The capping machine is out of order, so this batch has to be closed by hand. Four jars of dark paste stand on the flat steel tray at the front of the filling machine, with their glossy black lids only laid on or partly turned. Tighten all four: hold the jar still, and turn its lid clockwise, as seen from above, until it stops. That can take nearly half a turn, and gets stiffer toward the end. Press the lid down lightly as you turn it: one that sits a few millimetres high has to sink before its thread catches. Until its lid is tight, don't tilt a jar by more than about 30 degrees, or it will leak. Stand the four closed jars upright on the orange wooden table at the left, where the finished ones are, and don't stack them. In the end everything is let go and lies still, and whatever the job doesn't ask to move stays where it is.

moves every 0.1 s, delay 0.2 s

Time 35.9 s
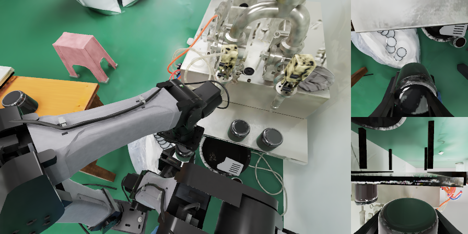C560 R499640297544538581412500548063 L498626299499600506589504454046

R500495503503499497490 L497510486493555503500
R501495504503499497490 L496510485493555503500
R502495503503499497490 L494510484493555504500
R503495503504499497490 L492510483493555505500
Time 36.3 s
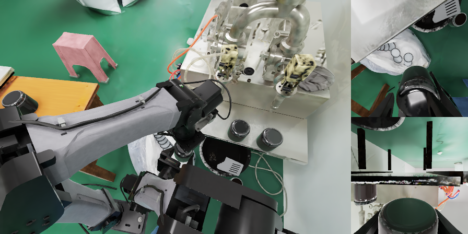C560 R498639297543538582412500547063 L500626300502600508556506418046

R502495503504499497490 L490511482493555507500
R502495503504499497490 L488511482493555508500
R502495503504499497490 L485511482494556509500
R503495503504499497490 L483511482494556510500
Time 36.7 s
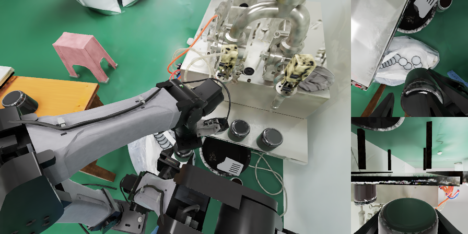C560 R498640297543538582412499547063 L502626300507599508511507401046

R503495503504499497490 L481511483494555510500
R503495503504499497490 L480512484495555511500
R504495502504500497490 L479512485495554511500
R504495502504500497490 L478512486496554512500
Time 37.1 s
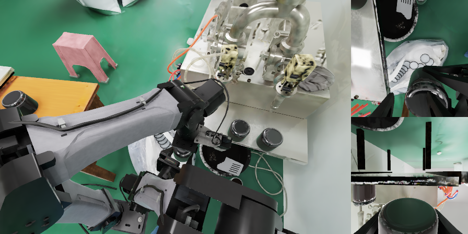C560 R497640297543538582411500546063 L504626299509599506462509408046

R504495502504500497490 L477512488497554512500
R504495502504500497490 L475512490498554512500
R504494502504500497490 L474512492499554512500
R504495502504500497490 L474512493499539512500
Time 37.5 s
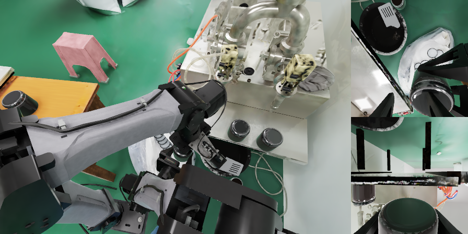C560 R497640297543538582411500546063 L506626297511599503422511438046

R504495502504500497490 L475512495499525512500
R504495502504500497490 L475512496499513512500
R504495502504500497490 L476512497499507511500
R504495502504500497490 L476512497499504511500
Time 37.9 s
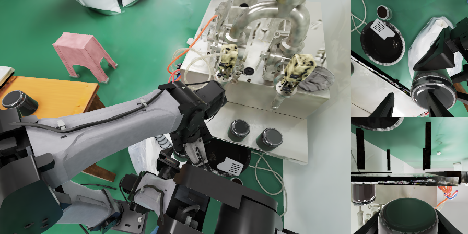C560 R497640297543538582411500546063 L505626296510599501406510469046

R504495502504500497490 L476512497499503511500
R504495502504500497490 L476512497499502511500
R504495502504500497490 L476512498499502511500
R504495502504500497490 L483499498499502511500
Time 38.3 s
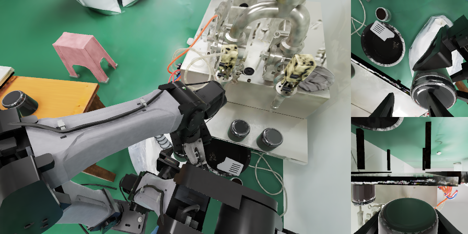C560 R497640297543538582411500546063 L505626295510599501405510472046

R504495502504500497490 L490485498499502511500
R504495502503500497490 L484477500498494511518
R503501500 L478474500497485509518
R500508498498502504490 L481481499497462505529
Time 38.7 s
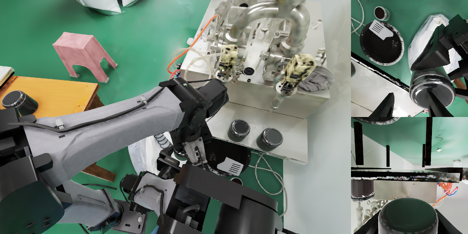C560 R498637298543532584411502545063 L505623296507600501404507472049

R498513496496502507490 L490484500498442501520
R497515496495502507490 L499486503501427499511
R497515496494501506490 L504486504503419497500
R497514496494501506490 L506487505504415496500
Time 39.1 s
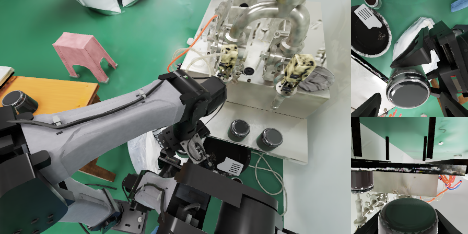C560 R499634299544527586411503545063 L498621295496600498418496442081

R497513496494501505490 L506488506504413496500
R499511496495501503490 L507488506504412496500
R500508497496500501490 L507488506504412496500
R500505498 L507488506504412496500
